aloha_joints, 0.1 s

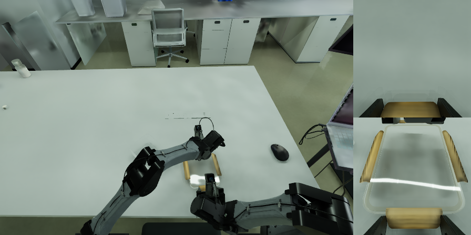R joints 71 81 21 0 48 51, 198 -115 41, 81 8 -58, 11 -99 1, 64. L joints -53 144 120 -40 -36 -51, 423 -90 39, 68 7 -73, 10 -99 0, 64. Camera -106 -6 817, 69 2 -72, 1 -100 -3
[-0.924, 2.522, 2.096, -0.693, -0.622, -0.883, 0.70, 1.245, 1.419, 0.370, 0.008, 0.837, 0.888, 0.70]

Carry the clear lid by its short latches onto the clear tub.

[-0.925, 2.508, 2.086, -0.682, -0.633, -0.884, 0.65, 1.248, 1.414, 0.378, 0.000, 0.850, 0.890, 0.65]
